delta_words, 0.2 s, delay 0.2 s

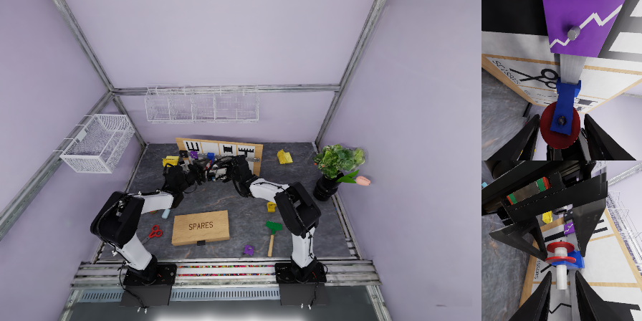R -125 709 548, -76 28 59, 6 -87 49, 32. L -167 713 555, 60 15 79, 2 -98 17, 61. Camera 886, -1 77 63, 100 1 0

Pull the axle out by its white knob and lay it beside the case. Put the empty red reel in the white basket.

R right 1 down 2 near 1 tipaway 0 close 22 L right 0 close 21
